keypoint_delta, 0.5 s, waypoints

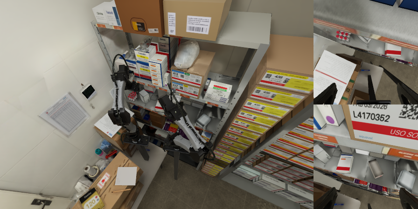R 38 738 586, 18 55 81, 98 0 -22, 93. L -264 736 744, 9 89 45, 98 0 -20, 93. Camera 1078, -8 78 61, 99 11 0

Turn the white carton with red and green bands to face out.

L494526460490492529487489509
